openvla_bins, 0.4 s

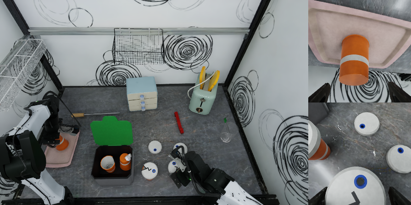R 109 305 817, -42 15 89, 72 -54 43, 89. L -494 172 876, -31 65 69, 20 76 -62, 88. Camera 895, 1 -63 -77

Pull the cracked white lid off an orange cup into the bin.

128 127 128 129 129 127 255 146 113 118 143 147 95 254
